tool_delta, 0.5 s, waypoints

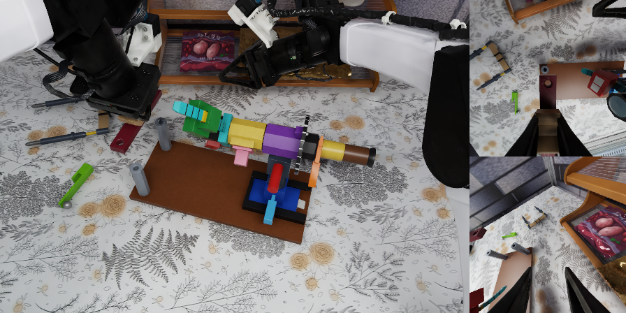R 0 461 530, -85 49 17, 37 33 87, 49. L -141 412 383, 9 96 26, 95 -1 -31, 26. Camera 590, 1 81 59, 100 -1 0

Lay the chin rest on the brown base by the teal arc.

R500500500500500500501 L504499543501499499474
